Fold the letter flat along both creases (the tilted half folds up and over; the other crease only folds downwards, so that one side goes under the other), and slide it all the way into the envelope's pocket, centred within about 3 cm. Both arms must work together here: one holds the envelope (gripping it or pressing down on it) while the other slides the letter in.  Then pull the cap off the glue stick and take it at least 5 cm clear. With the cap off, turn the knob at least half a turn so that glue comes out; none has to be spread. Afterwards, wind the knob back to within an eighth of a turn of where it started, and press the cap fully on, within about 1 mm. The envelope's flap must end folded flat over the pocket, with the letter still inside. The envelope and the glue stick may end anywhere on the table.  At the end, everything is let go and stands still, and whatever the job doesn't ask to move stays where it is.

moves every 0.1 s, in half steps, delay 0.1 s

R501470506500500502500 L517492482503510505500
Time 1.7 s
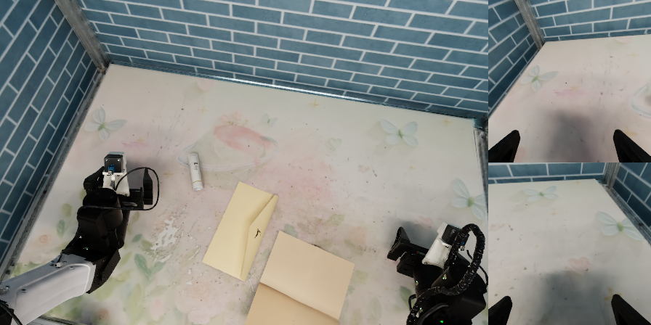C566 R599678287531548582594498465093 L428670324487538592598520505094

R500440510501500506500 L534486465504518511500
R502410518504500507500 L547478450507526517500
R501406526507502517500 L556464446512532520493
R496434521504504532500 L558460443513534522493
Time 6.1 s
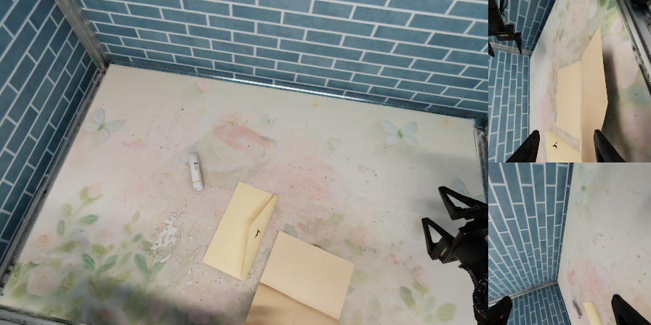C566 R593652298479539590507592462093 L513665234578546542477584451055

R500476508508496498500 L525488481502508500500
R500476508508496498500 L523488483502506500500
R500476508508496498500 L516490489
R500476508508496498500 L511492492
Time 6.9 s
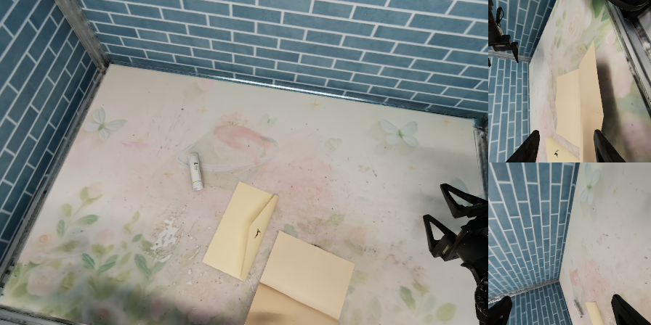C566 R593649299478536590508593464093 L515665232579546540475584452055

L507492496
L505494497
L504494497
L504494497
L504494497
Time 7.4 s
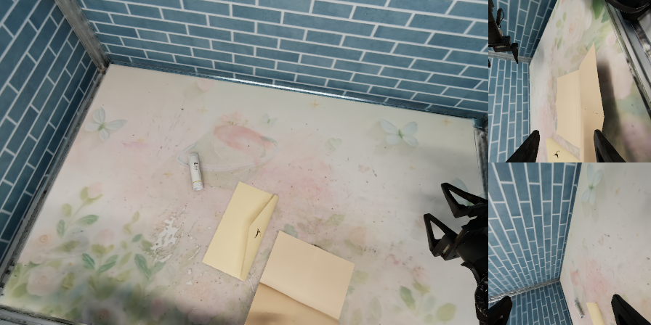C566 R593649299478536591508593465093 L516664231579546539475584452055

L504494499
L506494499
L504494499
L504496499
L504496499
L504496499
L504496499
L504496499
L502496500
hold
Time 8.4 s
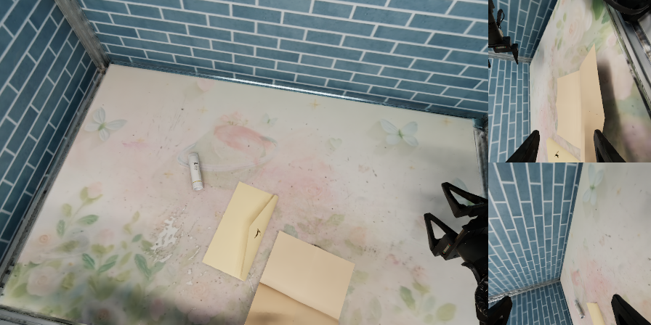C566 R593649299478535591508594466093 L516664231580546539475584452055

hold
hold
L496520491502498498493
L490538482504496497493
L489538486504494497500
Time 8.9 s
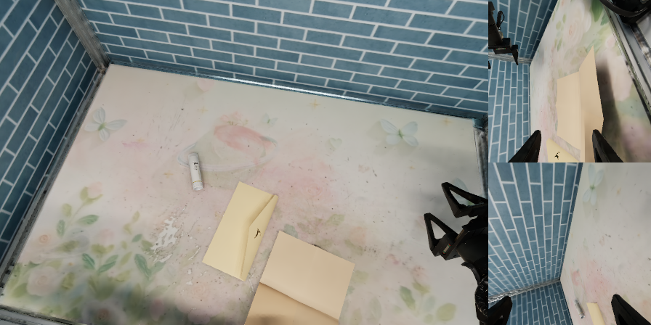C566 R593649299478535591508594466093 L516665230580546539474584453050

L492542500501490496494
L500532510500488492494
L502524512498488492500
L505520515498490492494
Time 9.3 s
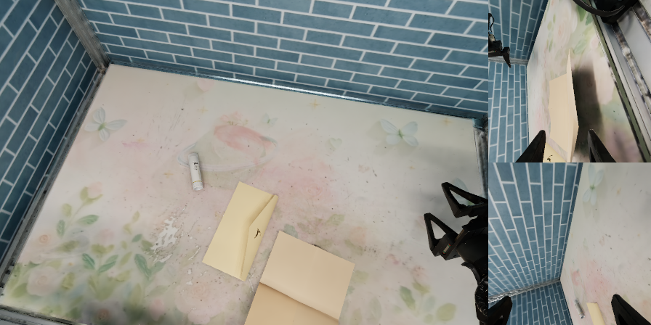C566 R593649299478535591508594466093 L517672227579546540473585455043

L509510516498492492494
L512508518496494493500
L507504517497494495500
L512500518496494493495
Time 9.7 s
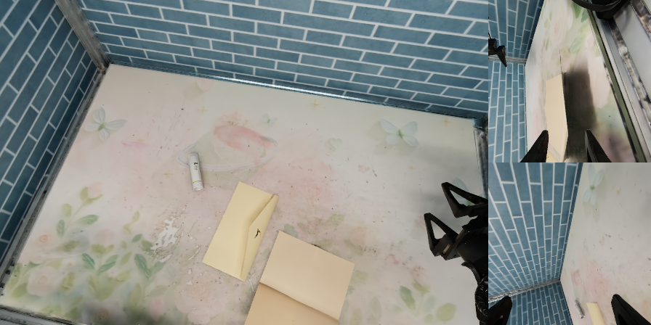C566 R593649299478535591508594466093 L518675228578546542474585455037

L515500513498496492495
L519502514499498494500
L519500514499498494500
L517496513497498495500
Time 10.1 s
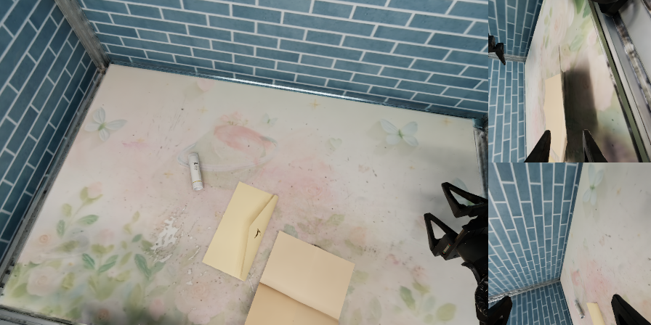C566 R593649299478535591508594466093 L520676230578546542475585455032

L512494508497498495500
L507496507497500495500
L504498507
L504498507
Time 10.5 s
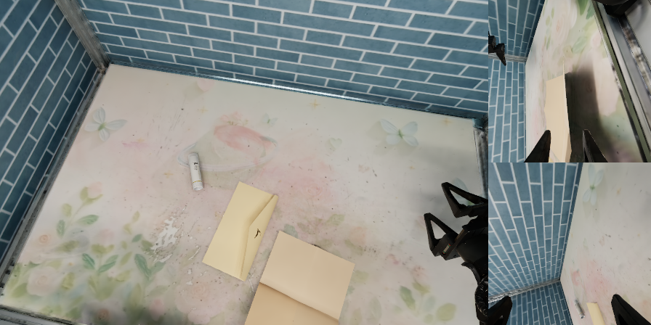C566 R593649299478535591508594466093 L521676230579545542475585454032

L502500508
L502500508
L500500508
L500500508
L500500508
L500500508
L500500508
L499502506
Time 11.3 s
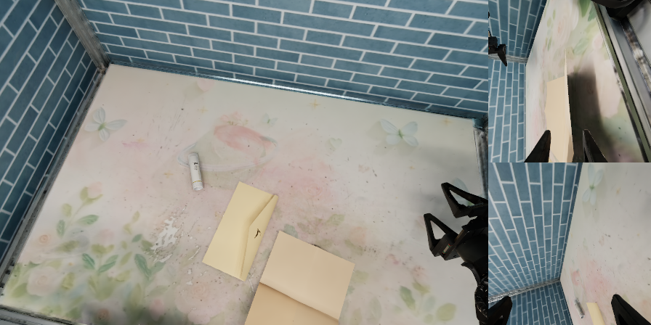C566 R593649299478536591508593465093 L521675230579544542477585454032

L499502504
L496504503
L496506503
L496506501
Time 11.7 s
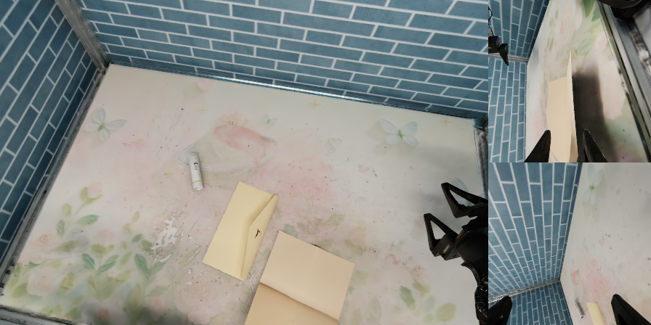C566 R593649299478536591508593465093 L522675230580544542478585453032

L496506501
L494506501
L494506501
L494506501
L494506501
L494506501
L494506501
L496506501
L498504500
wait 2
L498502500500500500468
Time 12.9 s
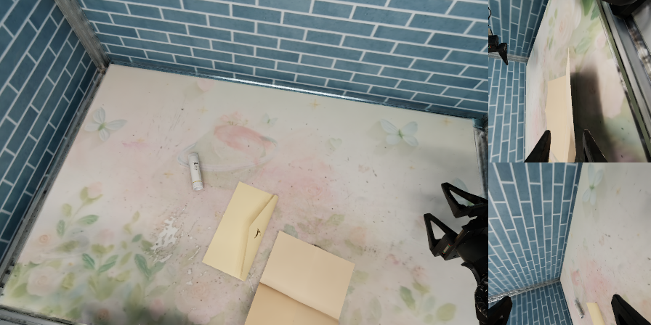C566 R593649299478536591508593465093 L521676231579544542477585453032

L498502500500500500468
L498502500500500500488
hold
hold
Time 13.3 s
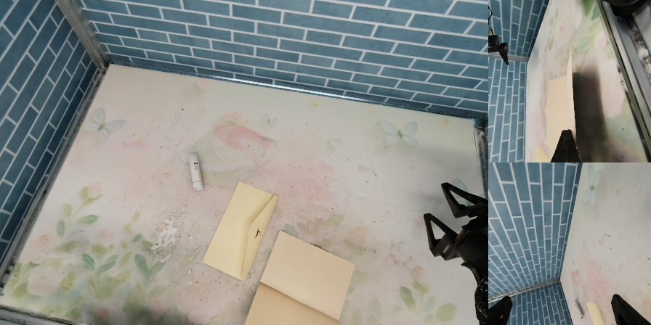C566 R593649299478536591508593465093 L521675231580544542478586453000

hold
L498472500
L496442501
L496430501
L497408507
L496406511502500500500
L493422514
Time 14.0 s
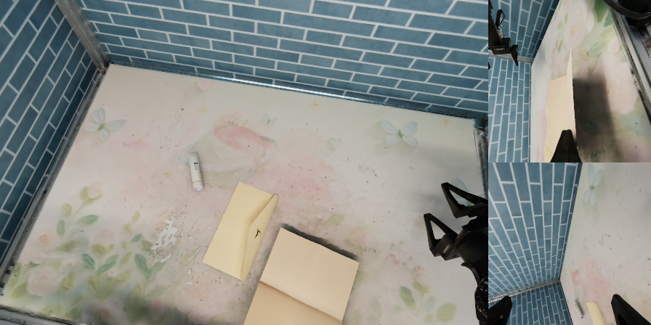C566 R593649299478536591508593465093 L521666231580543542479586453001

L488432533508504500500
L482440551510506500500
L479444559512508498500
L476454564513512495500
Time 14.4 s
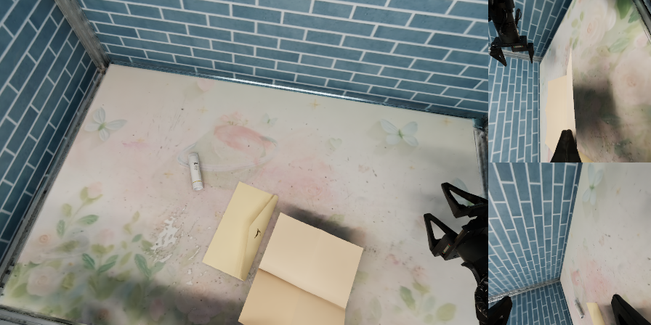C566 R593649299478536591508593465093 L519654240581539544481588455001

L476468564515516495500
L477474568515518493500
R483502506502492502500 L482464565516520487500
R465504511505482505500 L488454564517522482500
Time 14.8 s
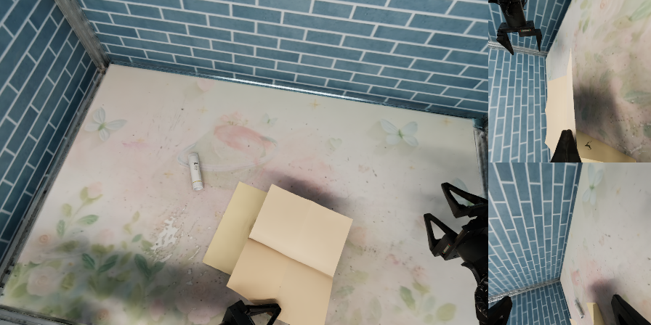C566 R593649299478535591508593465093 L513654252581539544479589460001

R452506516508476509500 L492448561518524480500
R441510520508472511500 L494446560518524480500
R435508521510470510500 L493446558520526478500
R436502519512470510500 L493446556520526478500
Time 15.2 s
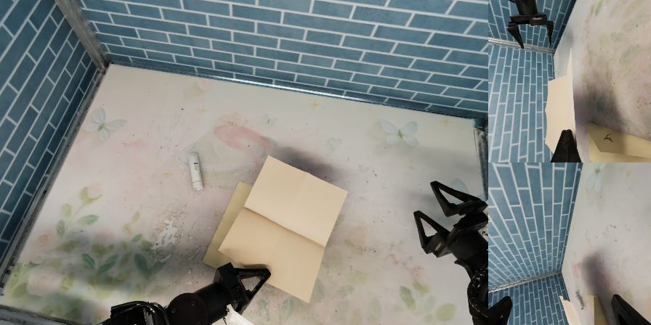C566 R588650301468533589508594468093 L509652267584532543482592466001

R436500519514470509500 L493452556520526480500
R438500519514470509500 L493456556519526482500
R436500519512470510500 L495456554521528482500
R438500519513470512500 L495448558523528481500
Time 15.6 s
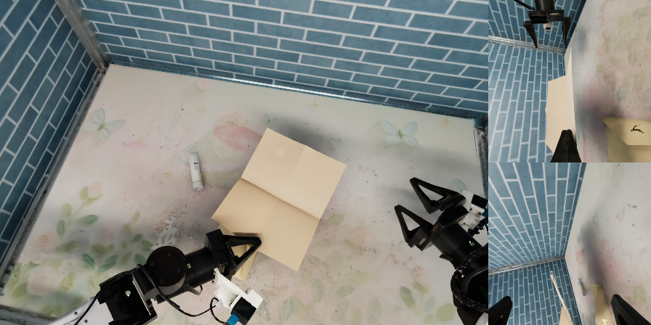C566 R578652304453526584507596474093 L504650282588524540486595472001

R438498519515470511500 L498440562524528479500
R439496520515470511500 L500430563526526478500
R439492520514470509500 L498432562526526478500
R443488520516472507500 L498438553525524481500
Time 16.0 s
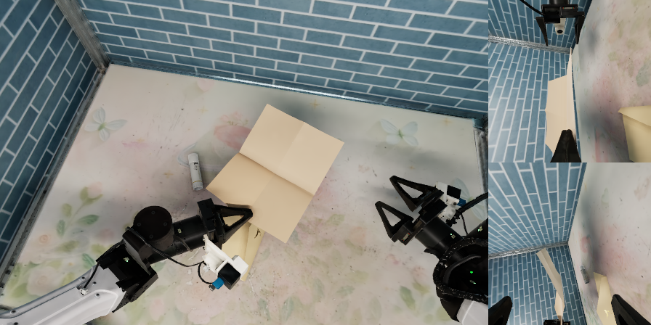C566 R569655305440520578504597478093 L501647295592516536491597479001

R453484520516476507500 L499444545523522483500
R461480520515480505500 L501450535522520485500
R473480518513484504500 L502456522518518488500
R473480518513484504500 L506462509513514491500
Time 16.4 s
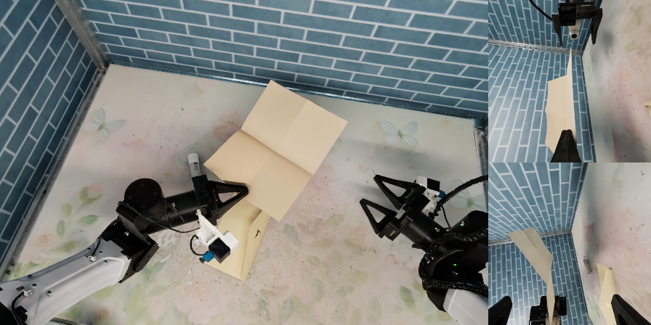C566 R563655307433515573502598482093 L500644303594509532495599485001

R471484518511484504500 L508468498509510494500
R471490518511486504500 L509472496507508495500
R471492516509486504500 L508476498507506496500
R475490515509488504500 L506476499507504496500
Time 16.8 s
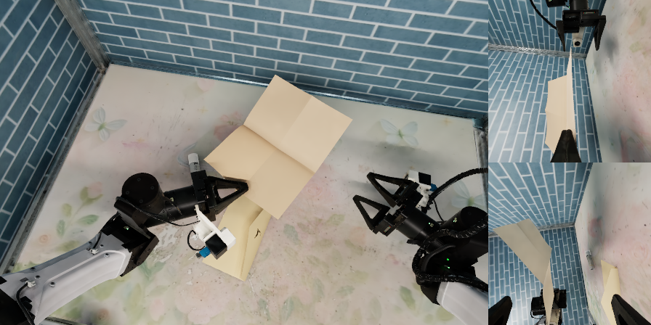C566 R559655308428511568501599485093 L500642303596506528497599488001

R476488515509488502500 L506478501505504497500
R476488515509488502500 L506478501505504497500
R480490514509490502500 L506478501505504497500
R486492513507492503500 L506478501505504497500
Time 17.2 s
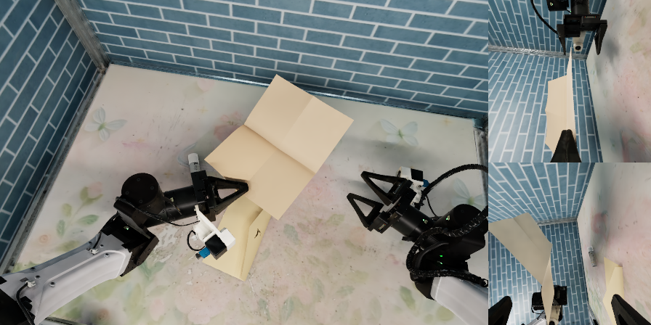C566 R556654309425508565500599488093 L500642303596506528497599488001

R490492512504494501500 L507478503505502497500
R494492511 L507478503505502497500
R494492511 L505478503505502497500
R494494509 L505480503505502497500
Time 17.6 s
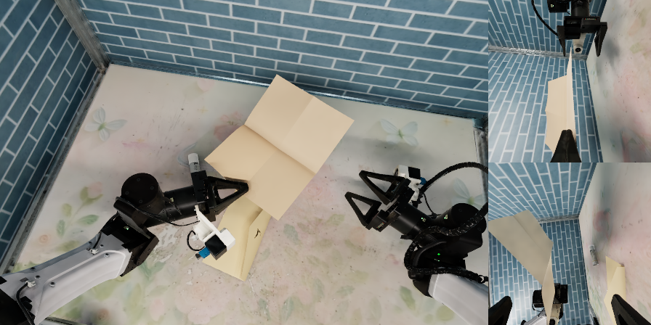C566 R556654309424507564499599488093 L500642303596506528497599488001

R494494509 L507480503
R494494509 L505480503
R494496511 L505480503
R494496509 L505480503
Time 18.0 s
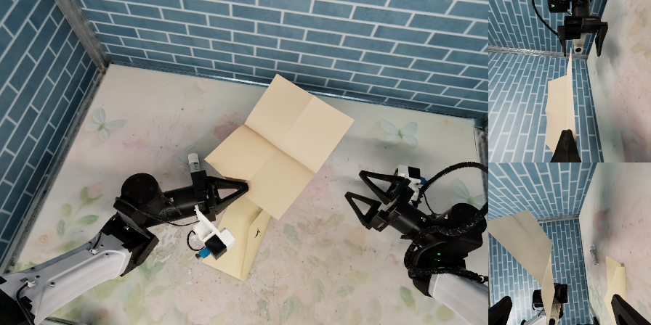C566 R556654309423507564499599489093 L500642303596506528497599489001

R496496509 L505482503
R497500507 L505480503
R497500507 L507480503
R497500507 L505482503
R497500507 L505482503
R497500507 L505482503
R497498507 L505482503
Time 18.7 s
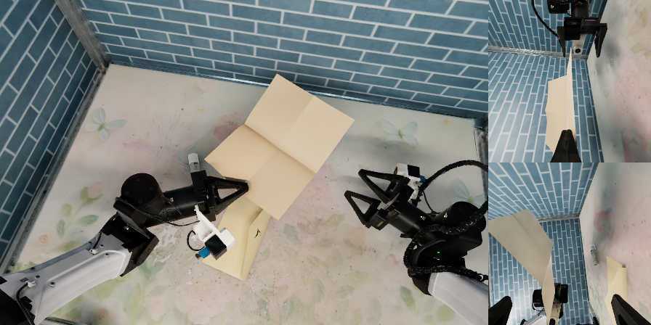C566 R555654310423507563500599489093 L500642303596506528497599489001

R499498504 L505482503
L504482501
L504488501
L502494500
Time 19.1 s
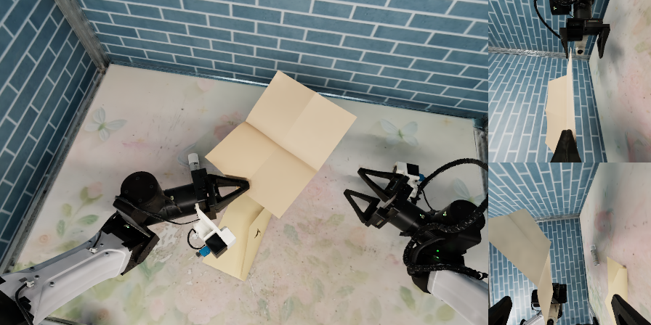C566 R555654310423507563500599489093 L500640304596505528498600490001

L502496498
L502496498
L502496498
L502496498
L502496500
R475502515500504500500
R451506532500508500500
R432508546500512500500
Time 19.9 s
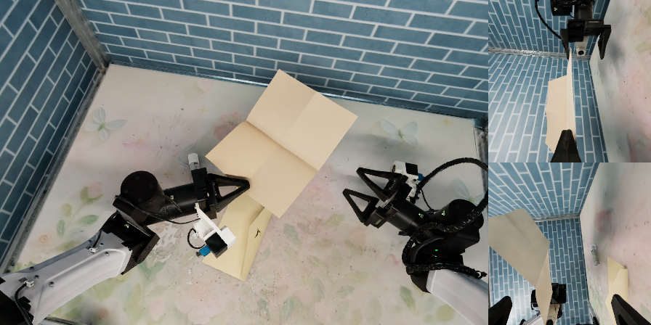C566 R551654311422506562500599489093 L500640304596504527498600491001

R433508554500518500500
R446496558500526500500
R455482558500530500500
R475456546502532500500
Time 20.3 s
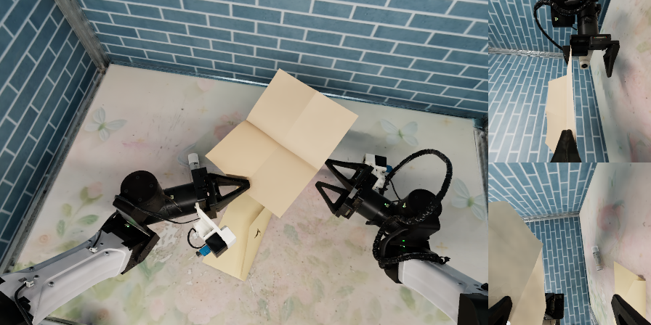C566 R539655317423507564500599489093 L501640304596504527498600491001

R492438532500532500500
R500430508498532498500
R496414491502532498500
R483430469504528497500
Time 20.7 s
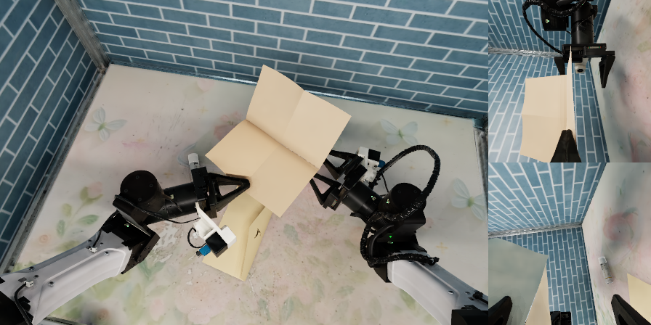C566 R534646320432507573499599490093 L501639304596504527499600491000

R479466455498526498500
R491502465491522498500
R498512472491522498492
R503504475496520499492
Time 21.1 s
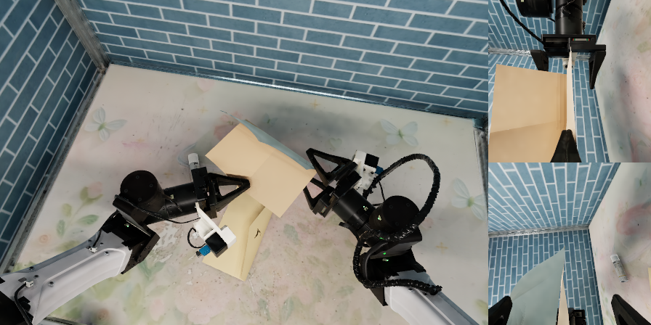C566 R528642315436507577499599490090 L501639304596504527498600491001

R500498469498518498495
R498490472500516498500
R502488477500514500469
R504492481500512500469
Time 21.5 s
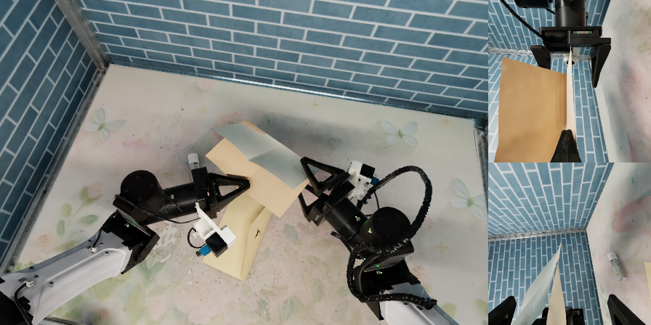C566 R525642311439508579499599489072 L501640304596504527498600491001

R504498481498510500483
R504500479500508498500
R502496477500508500500
R504494481502508500500
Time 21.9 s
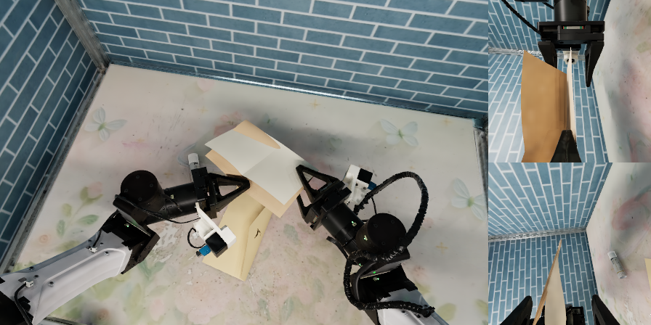C566 R524642309440509580499599488055 L501640304596504527498600491001

R507492486502508500460
R513492491502508500460
R513490491502508500464
R513496491500506500483 L500496500
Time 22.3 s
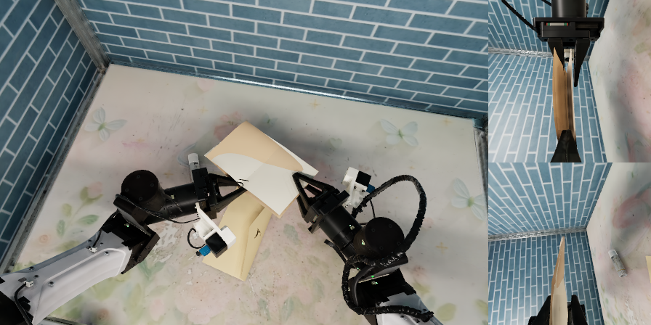C566 R523642308441508580499599489011 L501640304596505527497599490000

R513500491500506498495 L498492500
R513502491499506496495 L498494500
R513502491499506496495 L498494500
R513502491499506496495 L500494500
R513502491499506496495 L500494500
R513502491499506496496 L500494500
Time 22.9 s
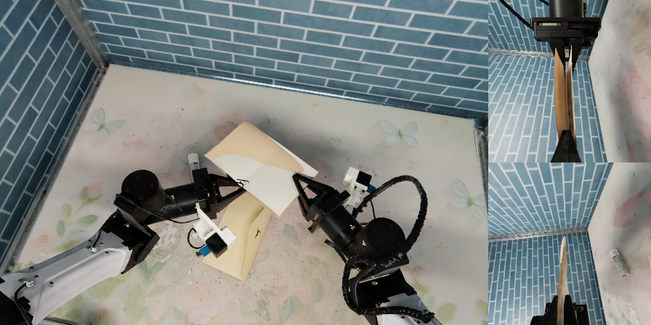C566 R523641308441508580498599489005 L501640303596505527497600491000

R511502494499506496495 L498494500
R510504498 L496496503
R506506501 L496498503
R506506501 L495498505
